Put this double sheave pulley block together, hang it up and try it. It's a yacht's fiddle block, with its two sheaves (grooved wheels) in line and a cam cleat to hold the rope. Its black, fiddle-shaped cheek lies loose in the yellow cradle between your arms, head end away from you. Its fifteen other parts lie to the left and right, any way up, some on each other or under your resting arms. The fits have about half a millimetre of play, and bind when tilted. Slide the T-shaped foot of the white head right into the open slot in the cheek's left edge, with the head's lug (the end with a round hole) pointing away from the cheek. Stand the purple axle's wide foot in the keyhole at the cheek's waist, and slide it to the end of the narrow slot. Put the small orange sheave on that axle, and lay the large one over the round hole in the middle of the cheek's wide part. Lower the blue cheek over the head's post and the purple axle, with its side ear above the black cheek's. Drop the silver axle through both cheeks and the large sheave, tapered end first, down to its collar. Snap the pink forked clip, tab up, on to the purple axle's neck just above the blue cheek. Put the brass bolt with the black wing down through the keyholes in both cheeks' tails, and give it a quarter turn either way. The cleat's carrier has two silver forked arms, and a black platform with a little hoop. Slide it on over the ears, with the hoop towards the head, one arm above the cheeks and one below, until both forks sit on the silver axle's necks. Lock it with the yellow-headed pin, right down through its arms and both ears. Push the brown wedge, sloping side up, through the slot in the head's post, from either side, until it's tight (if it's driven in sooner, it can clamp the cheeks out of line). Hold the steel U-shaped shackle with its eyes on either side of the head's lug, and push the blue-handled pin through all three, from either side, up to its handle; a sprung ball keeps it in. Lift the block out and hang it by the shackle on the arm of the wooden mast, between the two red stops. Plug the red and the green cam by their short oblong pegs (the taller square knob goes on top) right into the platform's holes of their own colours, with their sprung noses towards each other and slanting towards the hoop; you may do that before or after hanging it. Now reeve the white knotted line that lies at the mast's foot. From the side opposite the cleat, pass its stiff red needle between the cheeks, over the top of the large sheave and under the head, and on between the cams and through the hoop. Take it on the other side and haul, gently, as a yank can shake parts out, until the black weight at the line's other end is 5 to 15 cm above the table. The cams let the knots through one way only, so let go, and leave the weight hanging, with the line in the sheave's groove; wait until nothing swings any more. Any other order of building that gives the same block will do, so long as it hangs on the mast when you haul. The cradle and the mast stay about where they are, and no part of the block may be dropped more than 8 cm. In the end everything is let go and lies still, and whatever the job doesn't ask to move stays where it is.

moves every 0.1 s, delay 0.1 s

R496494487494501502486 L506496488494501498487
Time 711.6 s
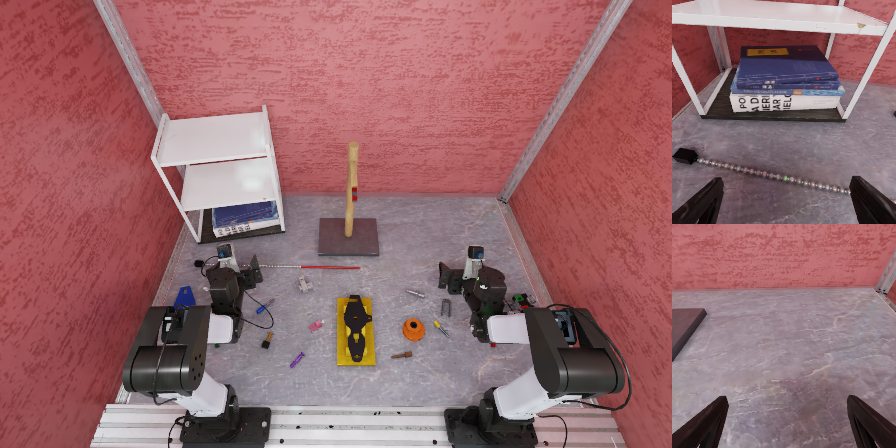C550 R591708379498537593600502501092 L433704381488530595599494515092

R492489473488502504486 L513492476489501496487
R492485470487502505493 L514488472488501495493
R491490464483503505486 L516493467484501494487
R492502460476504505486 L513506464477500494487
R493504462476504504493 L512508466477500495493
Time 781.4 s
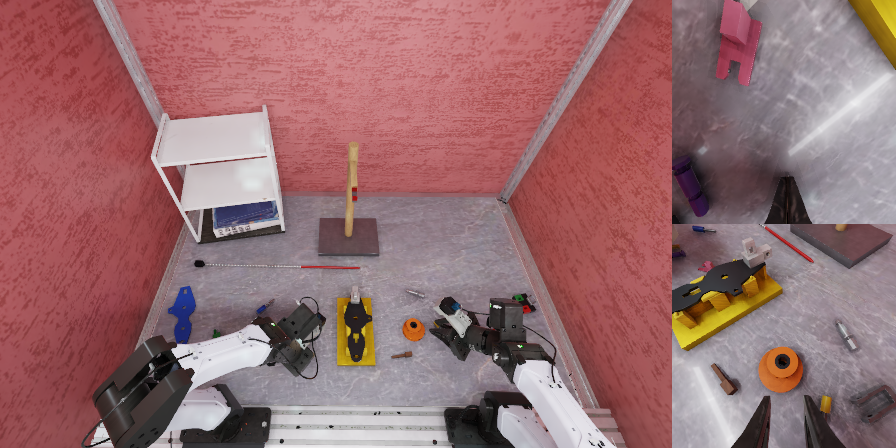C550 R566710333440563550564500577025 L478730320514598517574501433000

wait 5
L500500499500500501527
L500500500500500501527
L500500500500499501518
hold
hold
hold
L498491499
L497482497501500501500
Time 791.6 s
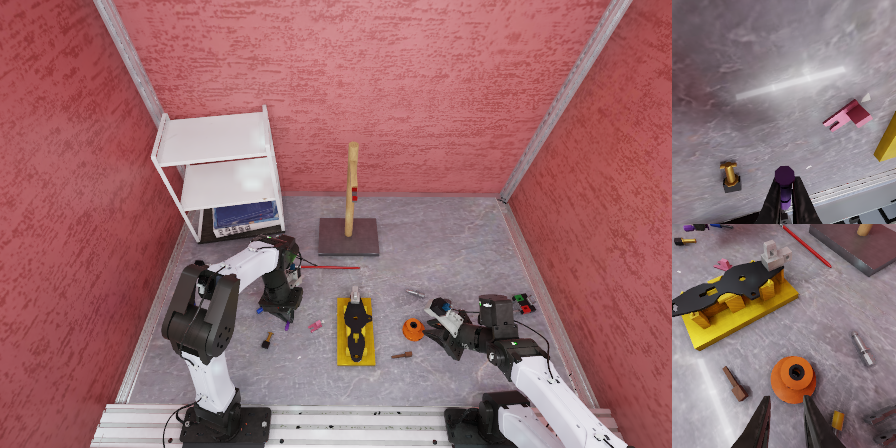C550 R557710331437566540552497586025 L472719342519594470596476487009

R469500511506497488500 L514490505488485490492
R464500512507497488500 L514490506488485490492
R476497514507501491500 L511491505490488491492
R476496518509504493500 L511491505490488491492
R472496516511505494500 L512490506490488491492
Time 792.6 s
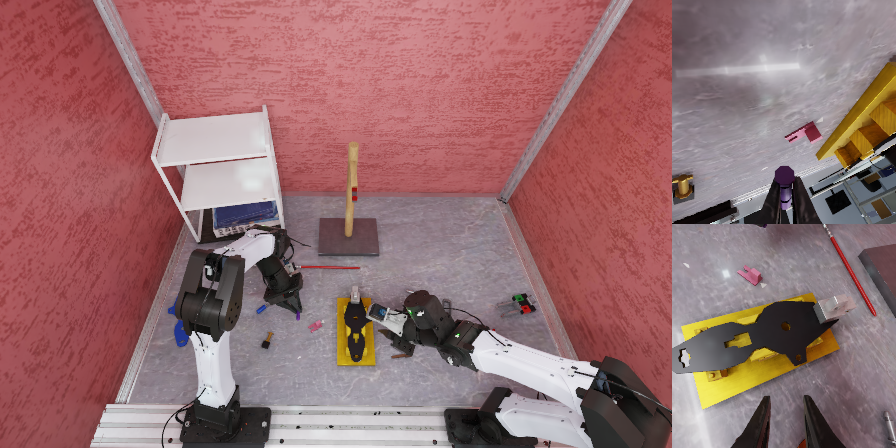C550 R529711334447573543538476589025 L478718347543582461590462518009

R469492516513510501500 L511490508489488491492
R469489519513513504500 L512489507489488491492
R467488519514514506500 L512488508488488491492
R458489517515515506500 L513488510487487490492
R468490516513513506500 L511489508489488491492
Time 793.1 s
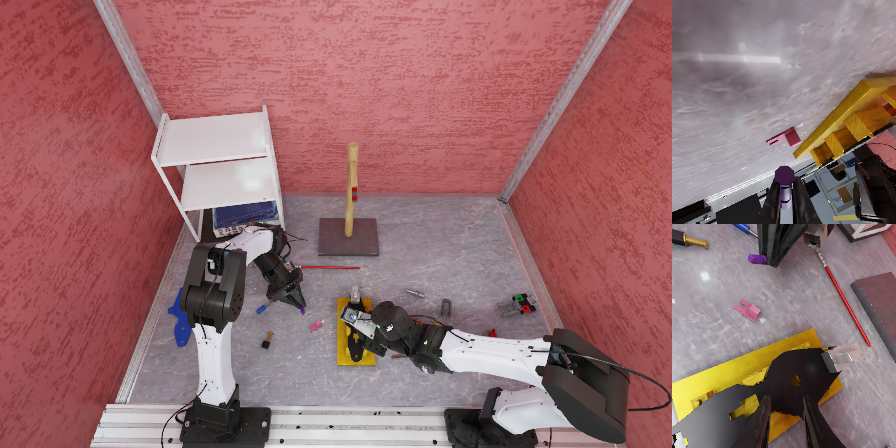C550 R513711336450567555543465583025 L481717351554574460584457534009

R469487517513516508500 L511489508488488490492
R469486518514517509500 L512488508487487490492
R465488515513517510500 L513488510486487490492
R473490512511515509500 L511489508488489491492
R481490513510515509500 L509488505491492493492
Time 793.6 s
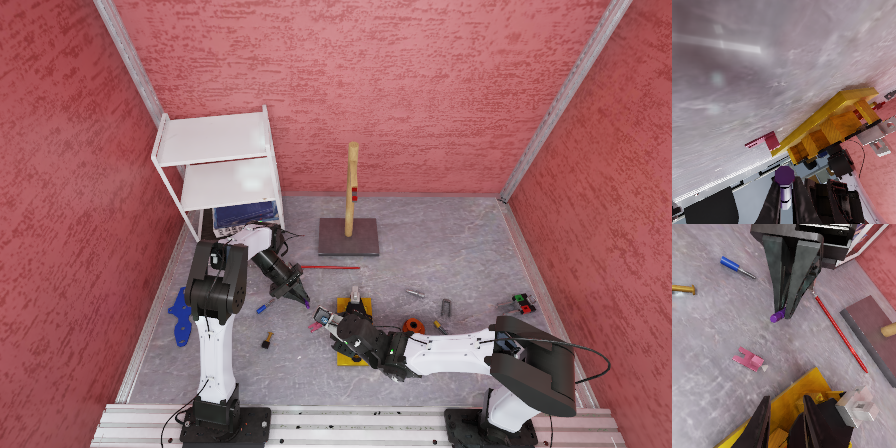C550 R499710339453556568555458572025 L484717354564565459576456548009

R485489513509514508500 L506489503493494495492
R486491511508513507500 L505489502494496496492
R489493508507511506500 L504490502495496496492
R492495507507510505500 L503491502495497496492
R494496506506509505500 L503492502495497497492
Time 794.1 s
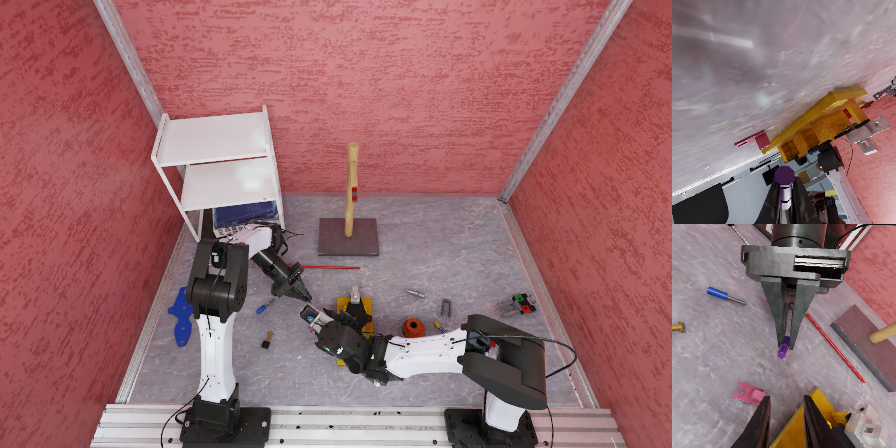C550 R492708341457548576564457563025 L485716355567563460573455551009

R494496506505508505500 L502493501496497497492
R493496505505508505500 L502495500498498498492
R492496505505508504500 L501497499
R495497504504507503500
R499498503504506503500
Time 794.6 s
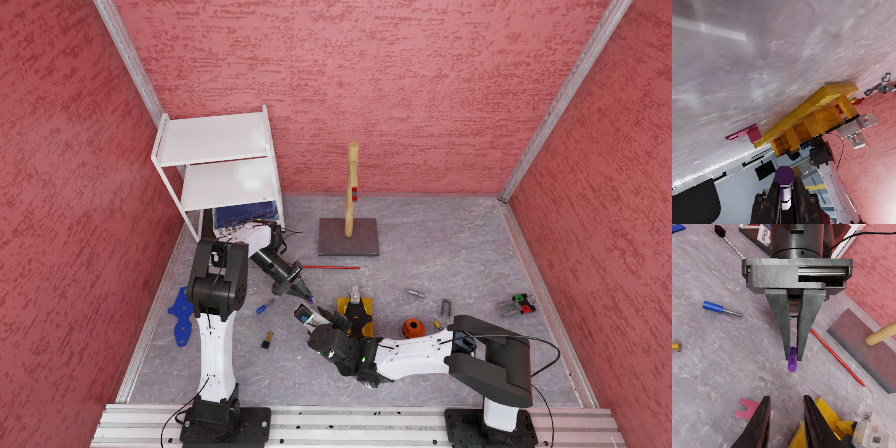C550 R489708342459545580568457559025 L485714355569560459571455555009

R503499504503505502500
R503500503503505502500
R503501502502504501500
R503501502502504501500
R503502502502503500500
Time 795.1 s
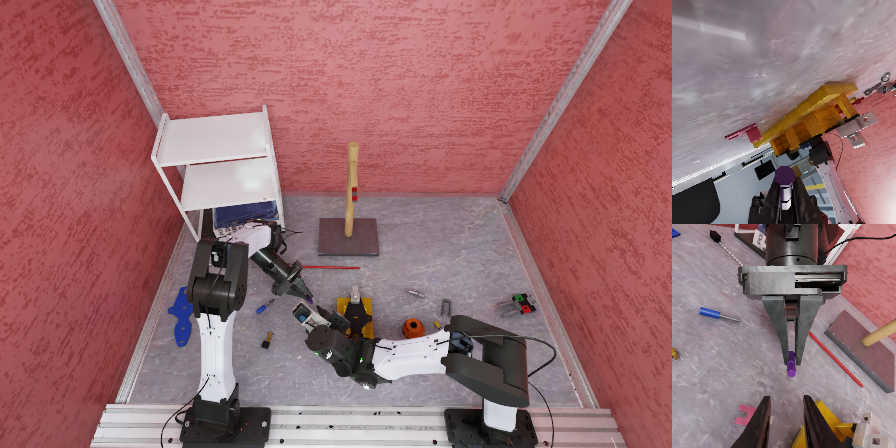C550 R489707343461543582570457556025 L486714355569559459571455555009

R502501501
hold
hold
hold
hold
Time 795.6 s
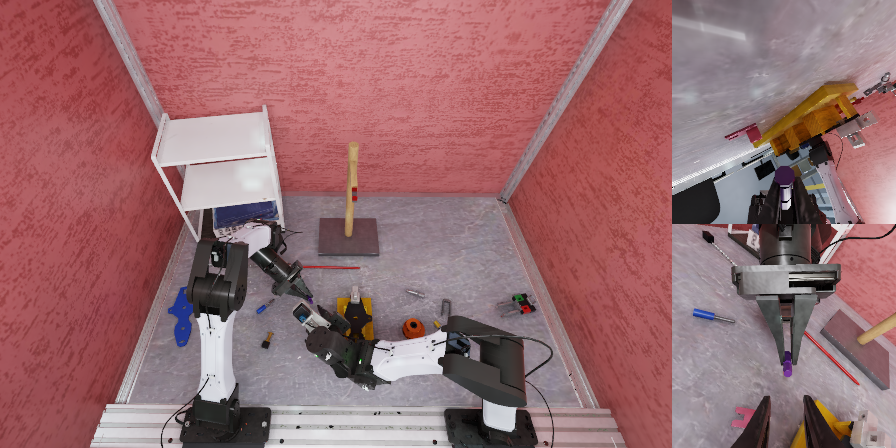C550 R489707343462541583572456554025 L485714355569559459571455555009

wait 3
R499503505
R498504510498500498500
R496505513498500498500
R493503514498499498500
R492503515498499498500
R492505513498498497500
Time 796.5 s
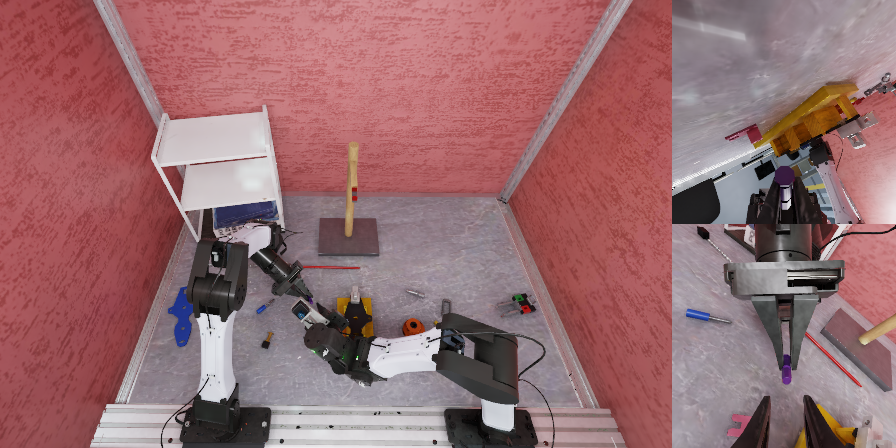C550 R488708346464542583572456553025 L485715355569559459571455555009

R494504509498497497500
R495504507498497497500
R495504507498497497500
R494504508499498497500
R494504509499498497500
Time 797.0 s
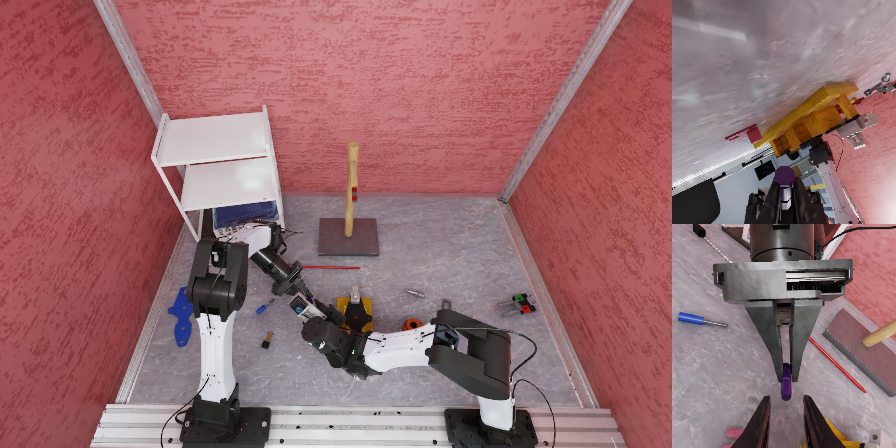C550 R486710349464543583572457554025 L485715355569559459571455555009

R494504509499498497500
R495503509499498498500
R496502507499497498500
R497501505499497498500
R496500503499497499500
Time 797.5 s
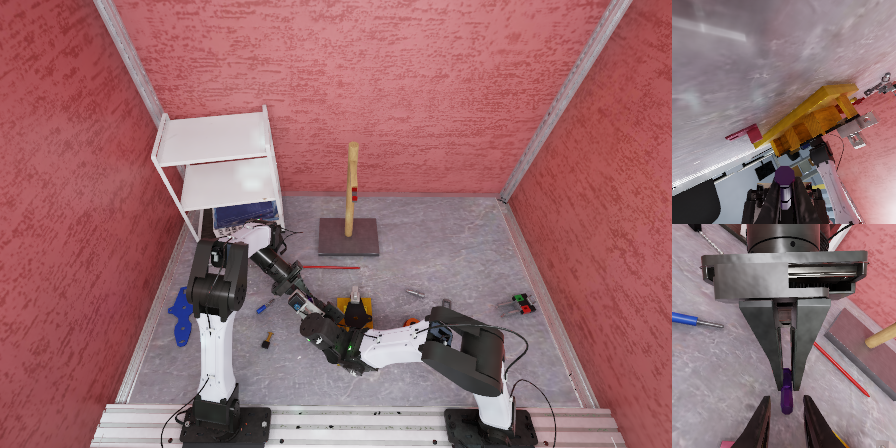C550 R486711351464544583572456554025 L485714355569560459571455554009

R496499503
R496499503
R497499503
R497499502
R498500501
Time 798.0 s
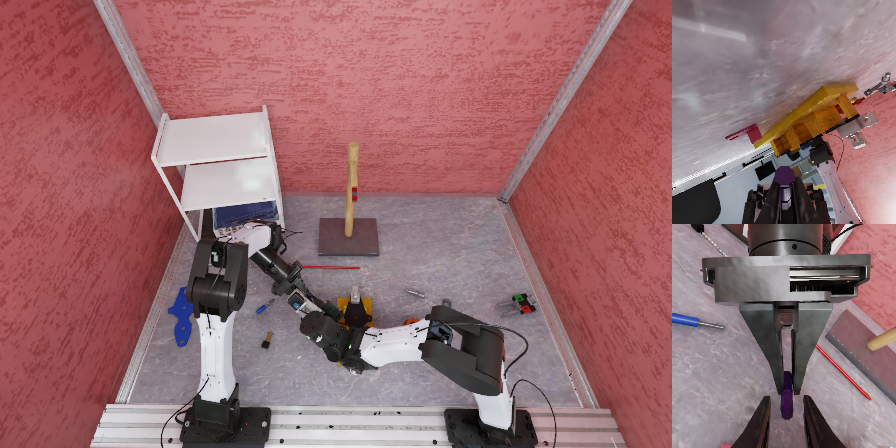C550 R485711352463544582571456555025 L485714355569560459571455554009

hold
hold
R501502500
hold
hold
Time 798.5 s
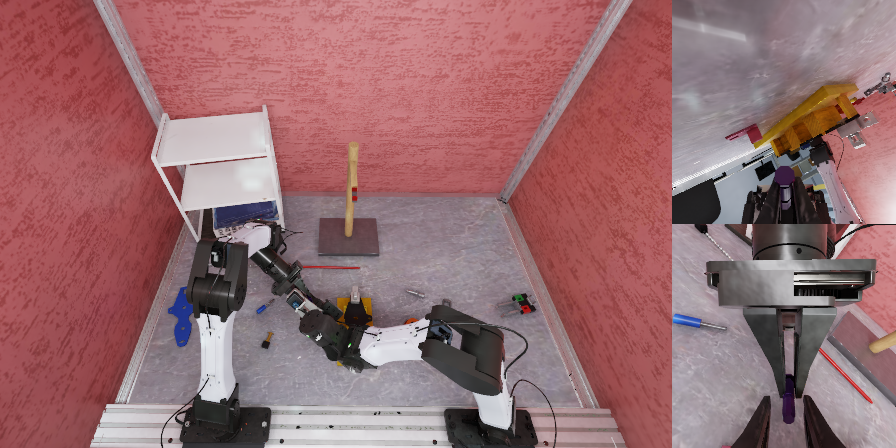C550 R485711352462545581570456556025 L485714355569560459571455554009

R501500500500501500475
R501500500500501500475
R500499500500500500491
R500500500500500500492
R500500500501500500492
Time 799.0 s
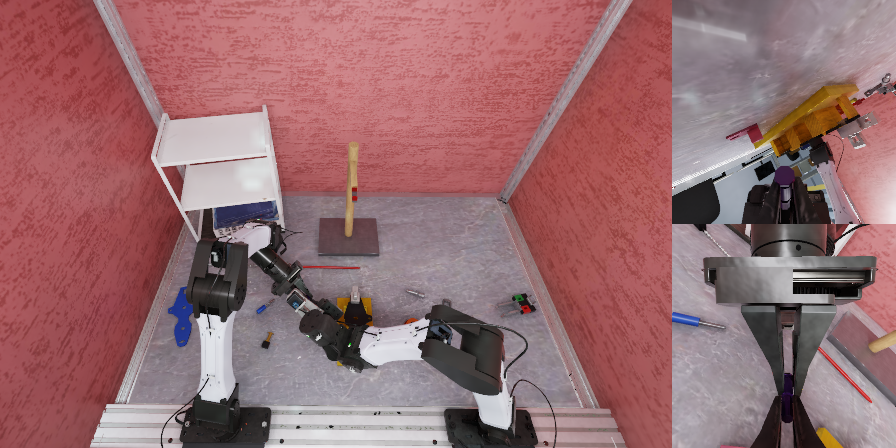C550 R485711352463545581570456556008 L485714355569560459571456555009

R500500500500500500492
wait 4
L500500500500501500514
L500500500500501500509
L500500500500500500507
hold
hold
hold
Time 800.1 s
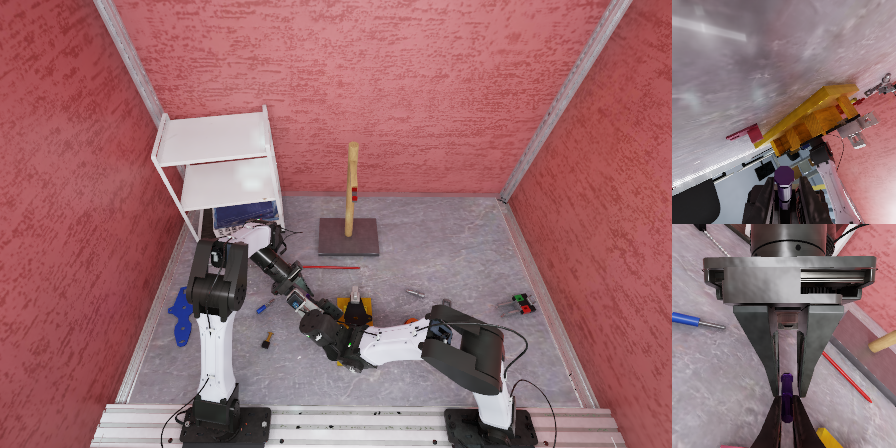C550 R485711352463545581570456556008 L485714355569560459571455555018

hold
L497496502
L493493504
L487488507
L483486509
L487490505
L493497500498502501500
R506498495497496494492 L497502496496502501500
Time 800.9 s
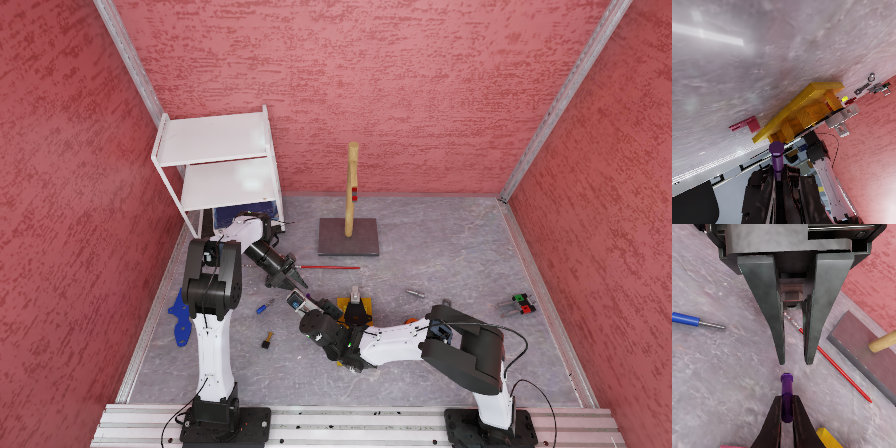C550 R485711352463545581570456556008 L481709359570560462570453555018

R513497491494492488492 L499503497497502501500
R519494487491488483492 L507500497503504498500
R522486485489486483492 L514498496509506495500
R523486482488485482492 L525497493515507492500
R524491480486484481492 L535496491521508488500
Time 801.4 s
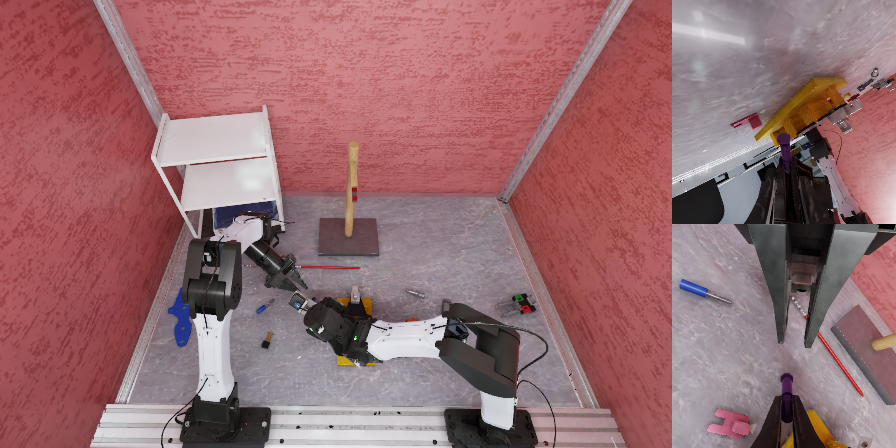C550 R491710349463559572555451568008 L483710356569560461571451550018

R524495478484484480492 L541494493524508485500
R525494478483484481492 L542494498526508482500
R527492477482484482492 L542496501526508481500
R528491475481485483492 L542496501526508480500
R529491474480485484492 L543494501526509479500
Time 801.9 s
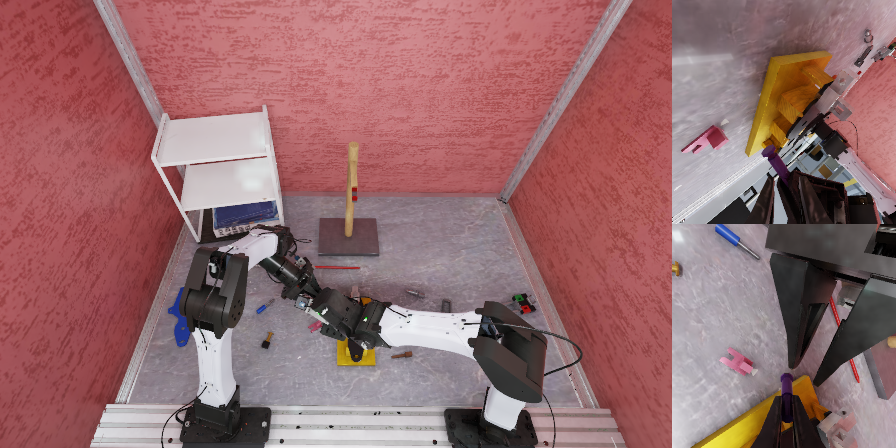C550 R498709344468577554534456583008 L495709350573559466568432529018

R530491472479485484492 L544492501526510478500
R532491471477485485492 L543491502525510477491
R533491470476486486492 L542491501524510477491
R532490470476487488492 L538491501521510478500
R532491469475488490492 L535491502520509479500
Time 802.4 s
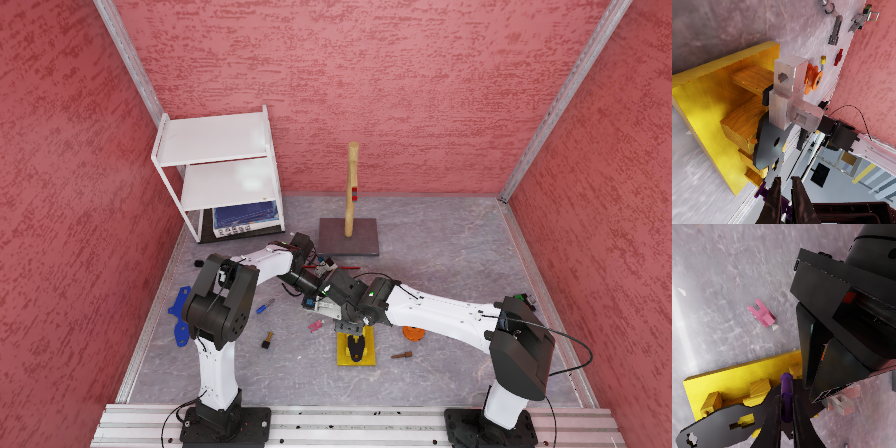C550 R506706339476593530515473595008 L509710346580551468554416503008

R528496470478490492492 L526498504516507483500
R523500473481492493492 L517506504512505487500
R518502475484494494492 L512510505508503490500
R512501481488495496492 L509511504506503492500
R509504486491497498492 L507510501504502494500
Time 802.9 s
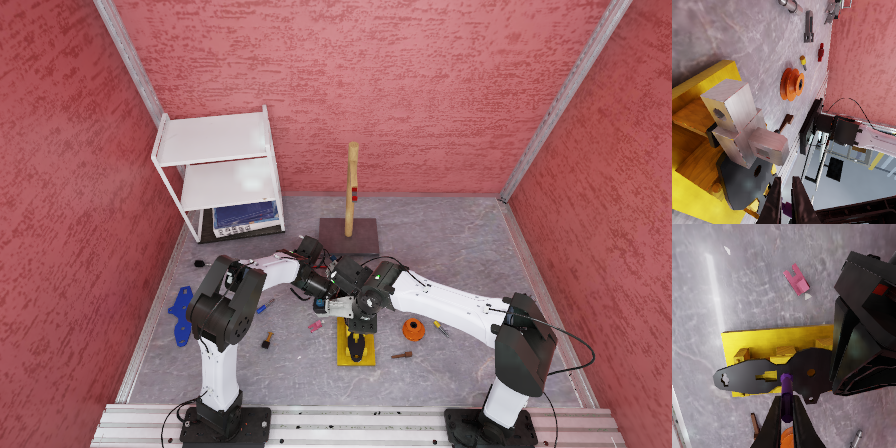C550 R514704333482598509506492600008 L516710346584544470543410489008

R507508489493497498492 L506506500503502495500
R506510490494498498492 L506504500502502495500
R506513490495498498492 L506502500502502495500
R507514490495499498492 L505502500501502495500
R507515490495499498492 L504503499501502497500
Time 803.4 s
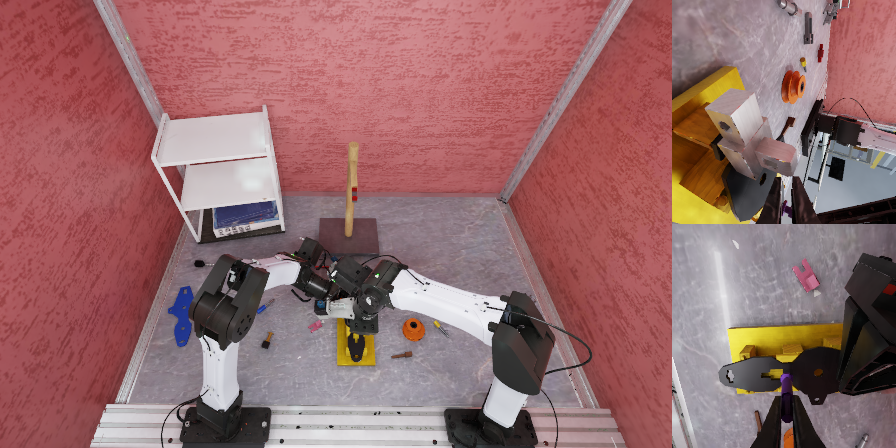C550 R514706332482598505504496600008 L517712346585542470540409486008

R506512491496499499492 L502503499
R505510492496499499492
R505508492496499499492
R505506492496499499492
R505506492496499499492
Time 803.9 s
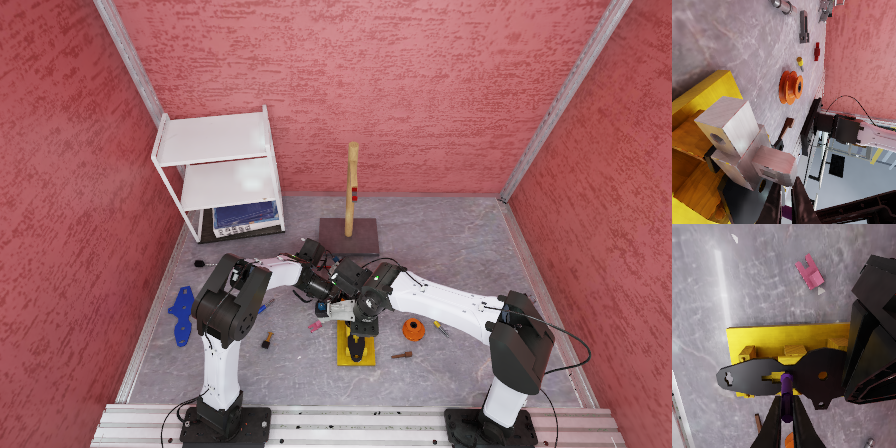C550 R515708332482598504504496600008 L518712346586541469538409485008

R505506492496499499492
R505505493497499499492
R503503495
R502501497
hold
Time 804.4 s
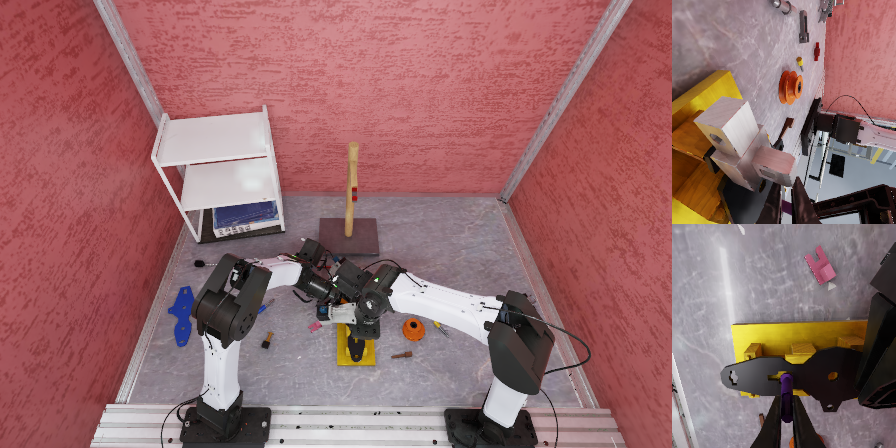C550 R516710330483599501503499600008 L518712346586541469538409485008

hold
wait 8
L498504501500499500500
L497507501501498500500
L497506502
L499505503
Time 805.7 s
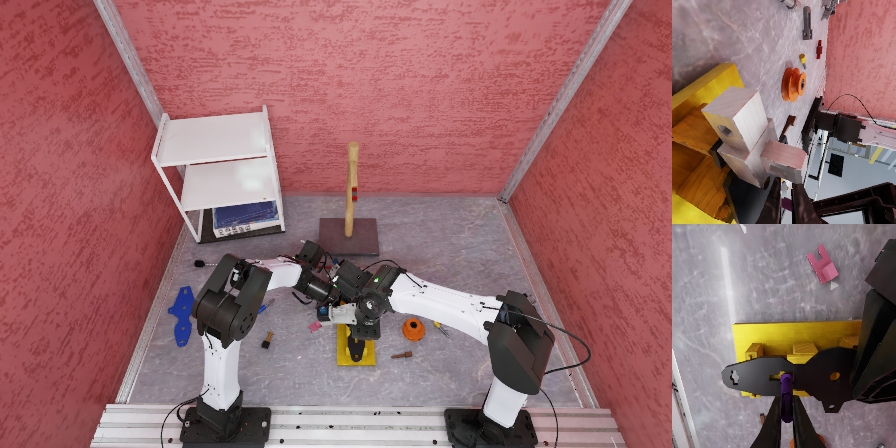C550 R516710330483599501503500600008 L517714345586541468539409486008

L501503506
L501504505
L501505504
L500505504
L499505504500498501500
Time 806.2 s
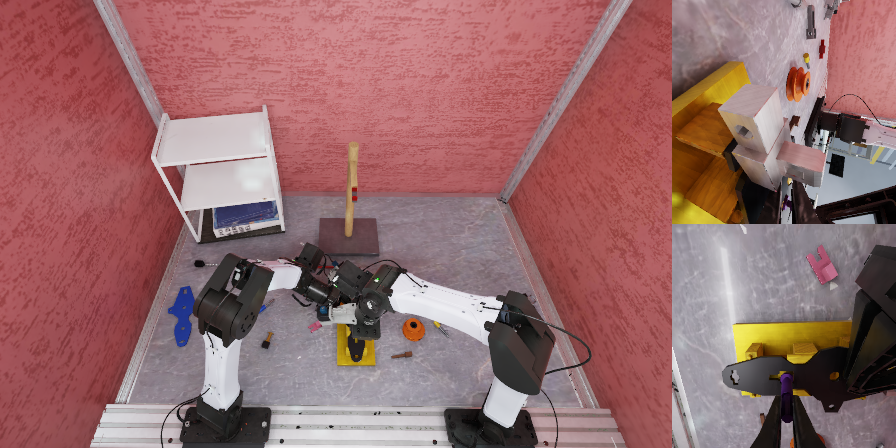C550 R516710330483599501503499600008 L517716345586541469538409486008

L499505504
L498507503500498503500
L498506503500498503500
L498506503500498503500
L498506503500498503500
L498506503500498503500
L498506503500498503500
L498506503500498503500
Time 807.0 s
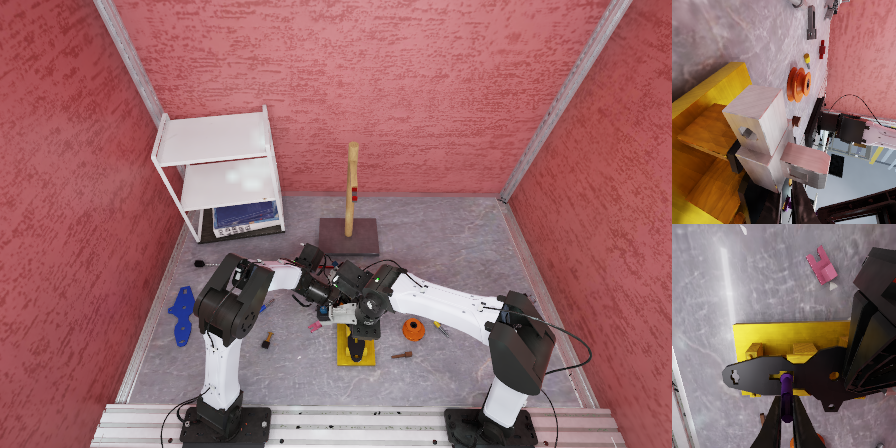C550 R516709330483599501503499600008 L517716345586540469538409486008

L498506503
L498506503
L498505503
L498505502
L499505502
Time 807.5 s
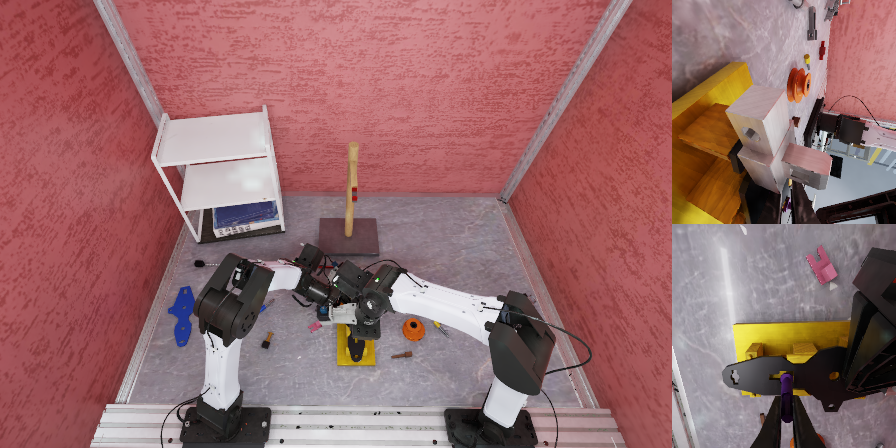C550 R516709330483599501503499600008 L517716345586540469538409487007

L499505502
L499505502
L498505502
L498505502
L499504502
L499504501
L499504502
L498504502
L499504501
R500499499 L499504502
R500498497501499500492 L499504502
R500498498 L499504502
R500499499 L499504501
L499504501
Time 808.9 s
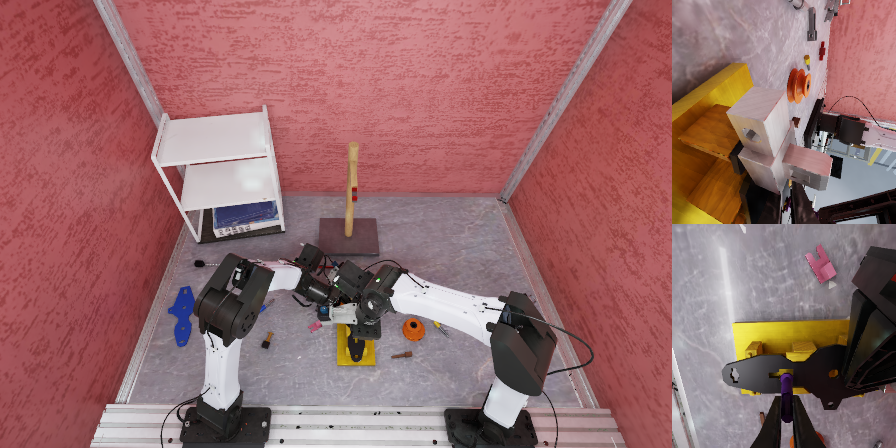C550 R516709330483599502503499600008 L517716345586540469538409487007

L499504502
L499504502
L499504501
L499504502
L499504501
L499504502
L498504502
L499504501
L499504501
L499504501
R499499500 L499504501
R499499499499500501492 L499504502
L499504501
L499504501
L499504502
L499504502
L498504501
L499504501
L499504501
L498504501
L499504502
L499504501
L499504502
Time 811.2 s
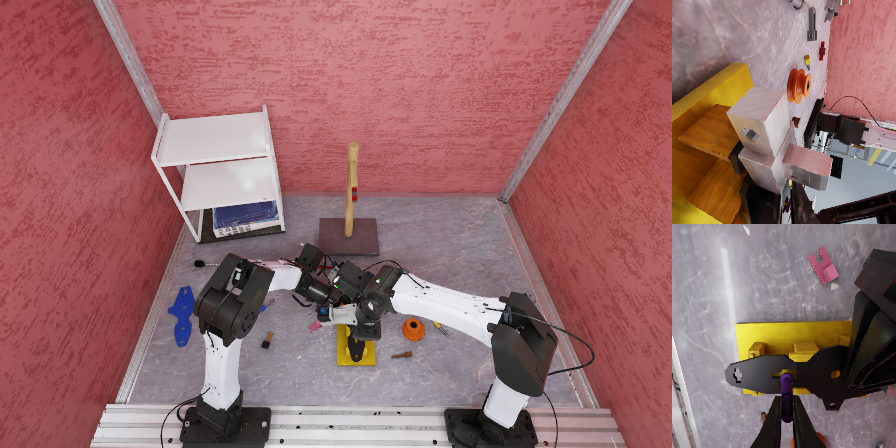C550 R516709329482598501503499600008 L517716345586540469538409487007

L499504502
L499504502
R500500502 L499504501
R501500503 L499504501
R500500502 L499504501
L499504502
L498504502
L499504501
L499504501
L499504502
L499504501
L499504501
L499504502
L499504502
L499504501
L499504501
L499504502
R499502502 L499504502
R499504502 L499504501
R500505501 L499504501
R499507501 L499504501
R499509500500500499492 L498504502
R500511500 L499504501
R501511499 L499504501
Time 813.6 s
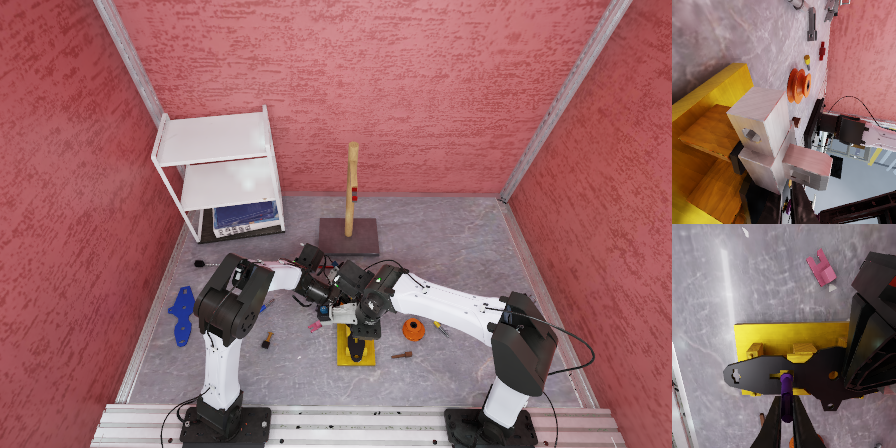C550 R515709330482598502502499600008 L517716345586540469538409487007

R501511499 L499504502
R502511499 L499504501
R502511498 L499504501
R503511498 L499504501
R503511498 L499504502
R503510498 L498504502
R502508498 L498504502
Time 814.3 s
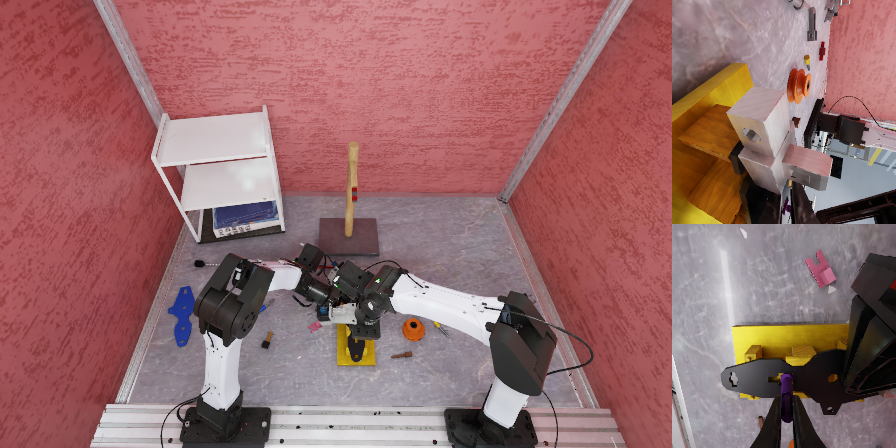C550 R515710330481598502502499600008 L517716345586540469538409487007

R502508498 L499504502
R503508499 L499504501
R503508499 L499504502
R503508499 L499504501
R502508498 L499504502
R502508498 L498504501
R503508499 L498504501
R503508499 L499504502
R503508499 L499504501
R502507497 L499504501
R502506496 L499504501
R502506496 L499504501
R503505497 L498504501
R503505497 L498504501
R504504497499501497492 L499504501
R504504496498501497492 L499504501
R504503496498501497492 L499504501
R504503496498501497492 L498504501
R504503496498501497492 L499504502
R503504497499501497492 L499504501
R502505497 L499504501
R503506499 L499504501
R503507500 L499504501
R503507500 L499504501
R502507500 L499504501
R502507500 L498504501
R502507500 L498504501
R502507500 L499504501
R502507500 L499504501
R503507500 L498504501
R502507500 L498504501
R502507500 L499504501
R502507500 L499504501
R502507500 L499504502
R502507500 L498504501
R503507500 L498504501
R502505499 L499504501
R501502498 L499504501
R500499497 L499504501
R500497497 L498504502
R500497497 L498504501
R500497498 L499504501
R499497498 L499504501
R499497498 L499504501
R499497498 L498504501
R499497498 L498504501
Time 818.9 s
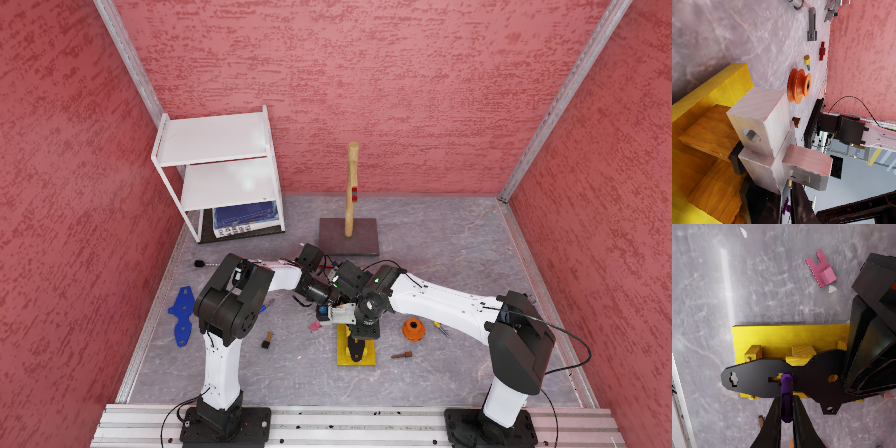C550 R515710330483598502503499600008 L517716345586540469538409487007

R499497498 L498504501
R499496498 L499504501
R500497499 L499504501
R500497499 L498504501
R500497500 L498504501
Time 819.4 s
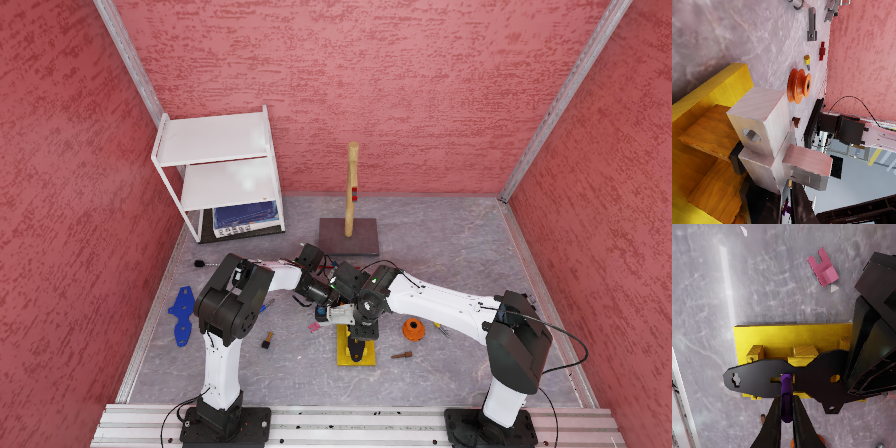C550 R515710330484599501503499600008 L517716345586540469538409487007

R500497500 L499504501
R500497501 L499504501
R499497501 L498504501
R498497501 L499504501
R498497502 L499504501
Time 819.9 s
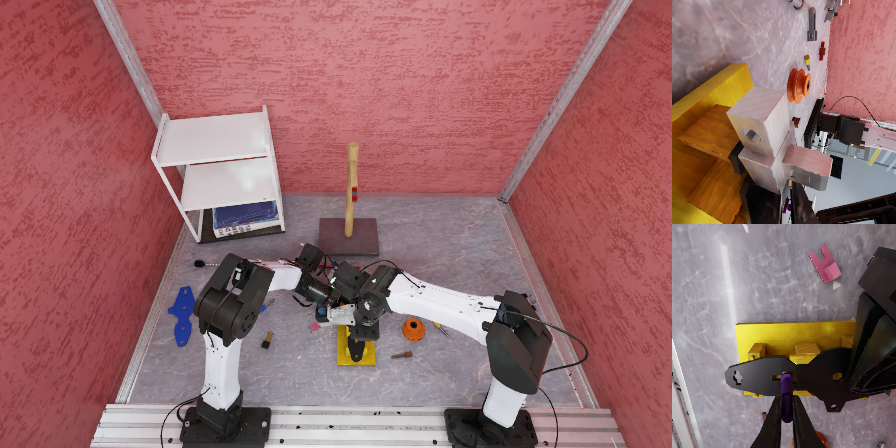C550 R515710329485599501503500600008 L517716345586540469538409487007

R498497502 L498504501
R498498501 L499504501
R498498501 L499504501
R498498501 L499504501
R500498502 L498504501
R502498503500501501492 L499504501
R502498503 L499504501
R502498501 L498504502
R501498501 L498504501
R501498501 L499504501
R501498501 L499504501
R501498501 L499504501
R501498501 L498504501
R501498500 L499504501
R500498500 L499504501
L498504501
L498504501
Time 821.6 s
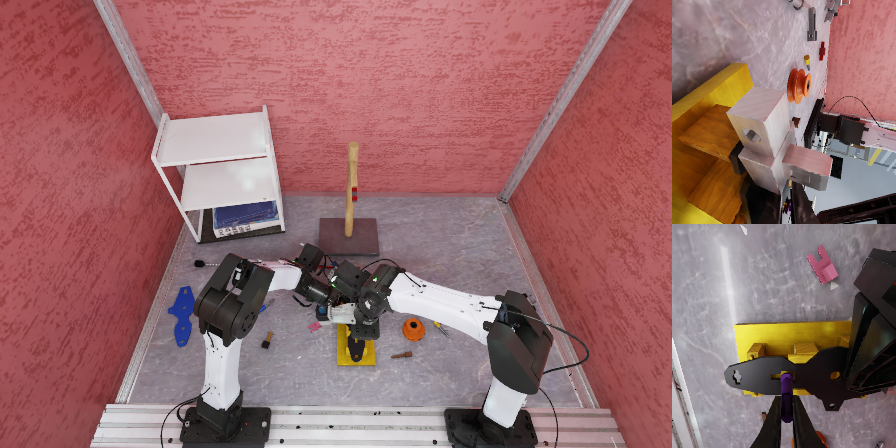C550 R515709330484599501504500600008 L517716345586540469538409487007

L499504501
L499504501
L498504501
L498504501
L498504501
L499504501
L499504501
R501500500 L499504502
R502500500501501501492 L498504501
L498504501
R502502499 L499504501
R502504499 L499504501
R502506499 L498504501
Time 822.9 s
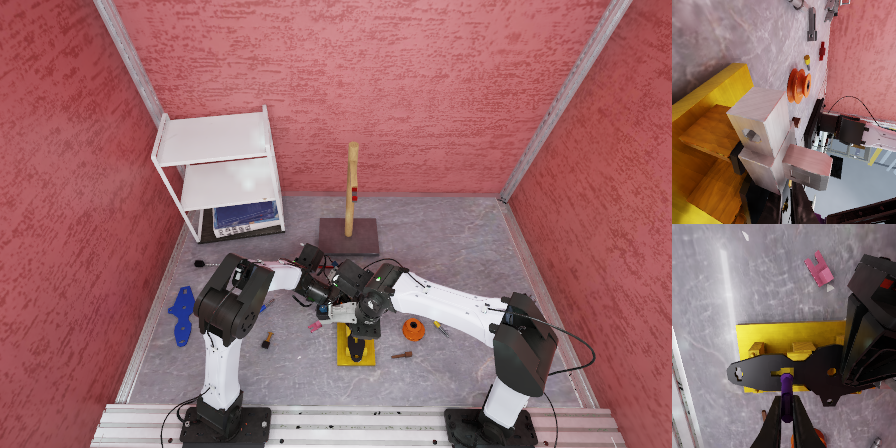C550 R515707330482598502504499600008 L517716345586540469538409487007

R502506499 L499504501
R501504500 L498504501
R500503501 L498504501
L499504501
L499504501
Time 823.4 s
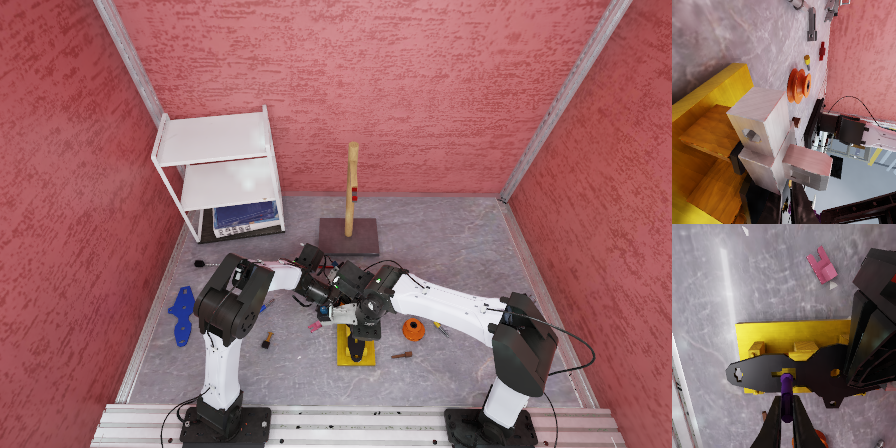C550 R516709329483598502504499600008 L517716345586540469538409487007

L499504501
L498504501
L499504501
L499504501
L499504501
L499504501
L499504501
R501502500 L499504501
R500502500 L499504501
R500502500 L498504501
L499504501
L499504501
L498504501
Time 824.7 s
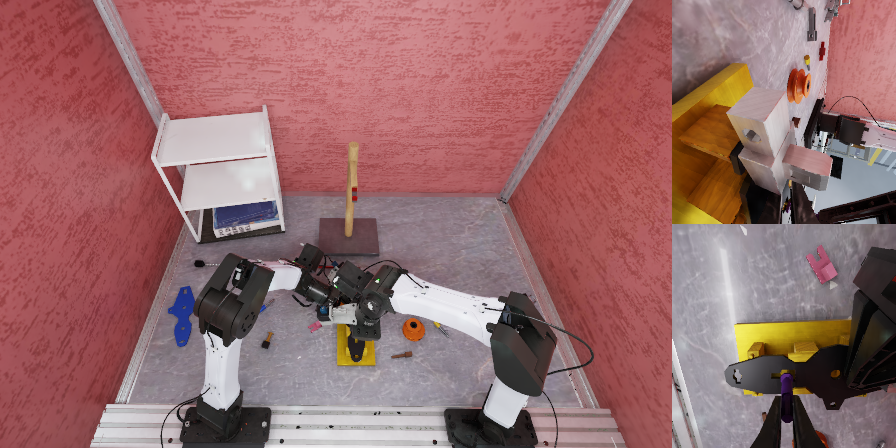C550 R516709330483599502505499600008 L517716345586540469538409487007

L499504501
L499504501
L498504501
L498504501
L499504501
L498504501
L498504501
L499504501
R499501499500499500492 L499504501
R498502497 L498504501
R499502499 L499504501
R502503502 L499504501
R502505501 L499504501
R502507500 L498504501
R501508499 L498504501
R501508499 L499504501
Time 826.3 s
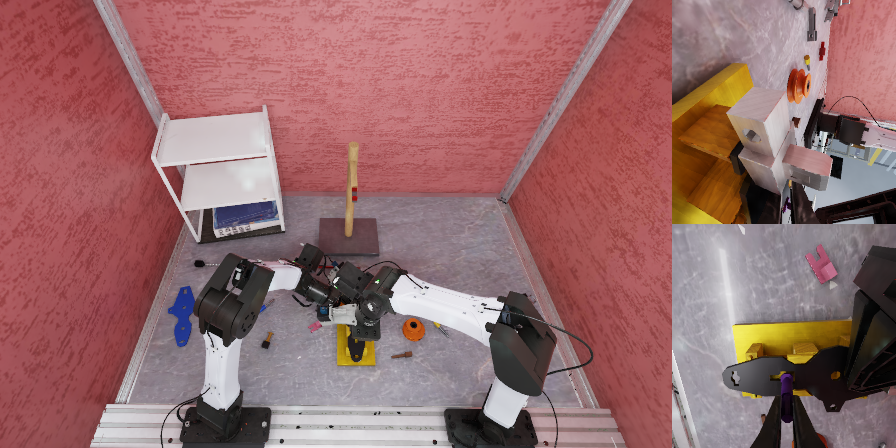C550 R516710330483599502505499600008 L517716345586540469538409487007

R501506499 L499504501
R501504499 L499504501
R501502499 L498504501
R501502499 L498504501
L498504501
L499504501
L499504501
L499504501
L498504501
L498504501
L499504501
L499504501
L499504501
R500501497 L498504501
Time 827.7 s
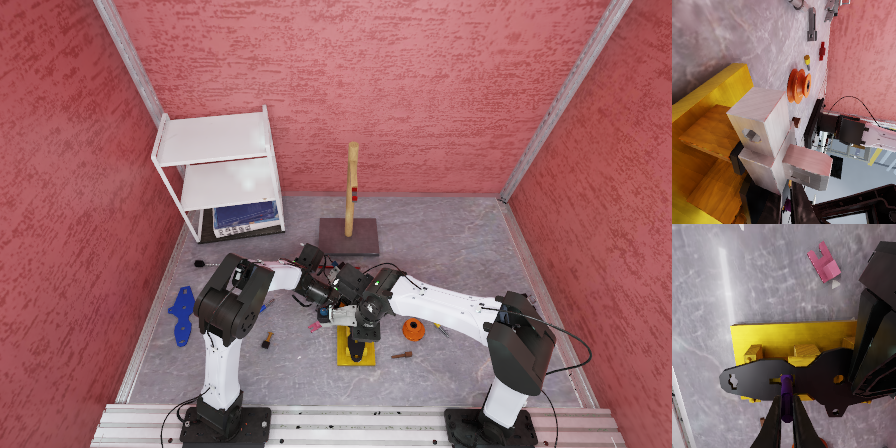C550 R516711330483599502504499600008 L517716345586540469538409487007

R499501495 L499504501
R499501495 L499504501
R500501495 L498504501
R500501493 L498504501
R501501490498501499492 L499504501
R501502488 L499504501
R501502486496500499492 L498504501
R501502484495500499492 L498504501
R501502482494500499492 L499504501
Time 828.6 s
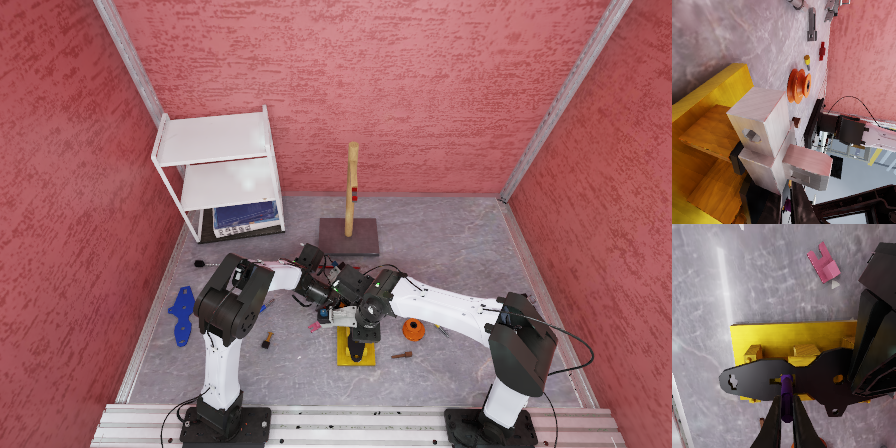C550 R516711329483598503504497600008 L517716345586540469538409487007

R501502480494500499492 L499504501
R501502478493500499492 L498504501
R501503476492500499492 L498504501
R502503475492500499492 L499504501
R502503476492500498492 L499504501
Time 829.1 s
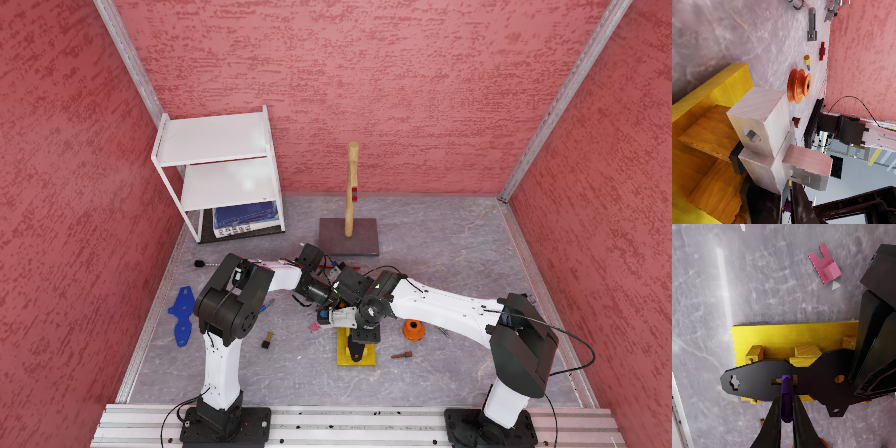C550 R516711329482598504504497600008 L517716345586540469538409487007

R502503476491500498492 L498504501
R503503478491500498492 L499504501
R503503478491500498492 L499504501
R503503478491499498492 L498504501
R503503478491499498492 L499504501
R503503478491499498492 L499504501
R503503479491499498492 L498504501
R503503479491499498492 L498504501
R503503479491499498492 L499504501
R503503479491499498492 L499504501
R503503479491499498492 L498504501
R503503479491499498492 L498504501
R503503479491500498492 L499504501
R504503479491500498492 L499504501
R503503479492499498492 L499504501
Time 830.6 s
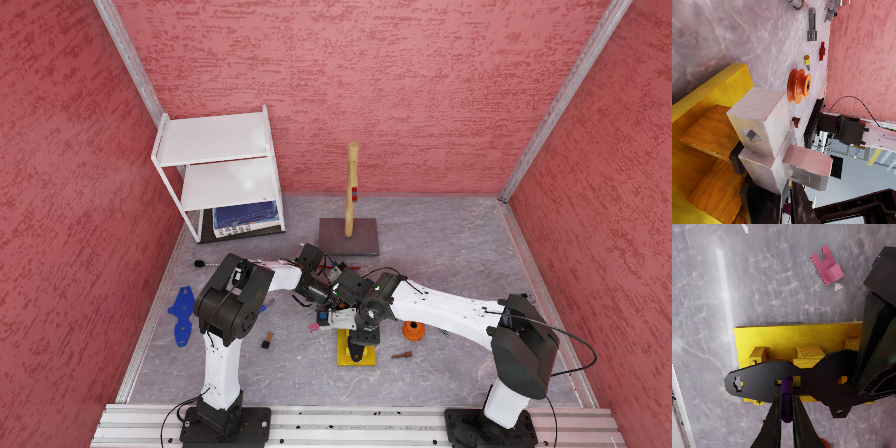C550 R515711328482598504504497600008 L517716345586540469538409487007

R503503479492499498492 L499504501
R500500500500500500492 L498504501
L498504501
L499504501
L499504501
R501500500 L499504501
R502500501 L498504501
R502500501 L498504501
R503500502498500500492 L499504501
R503500502 L498504501
R503501501 L499504501
R502500500 L498504501
R502500500 L498504501
R502501498498498499492 L499504501
R501501496498498499492 L499504501
